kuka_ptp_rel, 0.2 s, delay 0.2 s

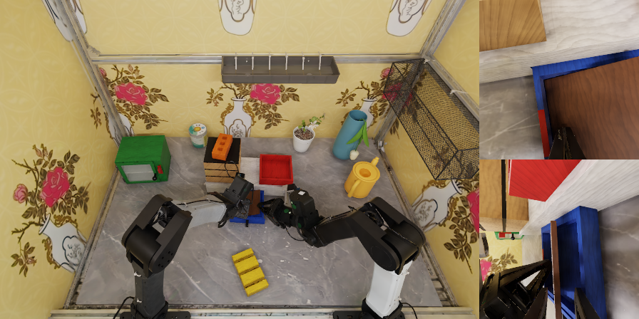R joints 32 108 39 41 -18 68, 354 -19 56, 54 71 -45, -10 -48 -87, 26. L joints -37 109 62 -12 -13 -19, 377 71 36, 54 -13 -83, -24 -97 -1, 0. Camera -130 61 894, 65 0 -76, 0 -100 0

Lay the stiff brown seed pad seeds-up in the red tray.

R: PTP_REL {A1 0.15, A2 0.82, A3 0.59, A4 0.27, A5 0.10, A6 0.06}
R: GRIP(24.6)
